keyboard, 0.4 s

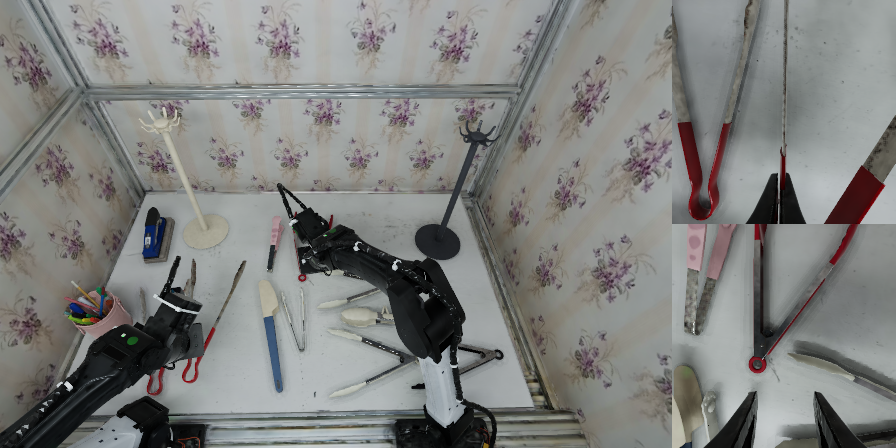R -39 791 537, -14 88 46, 97 4 22, 39. L -319 793 321, -8 88 46, 98 -1 20, 4. Camera 891, 1 76 65, 100 -2 0

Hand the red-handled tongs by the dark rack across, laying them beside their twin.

R> a16 f9 w17 i2 e13 l1 L> f1 x4
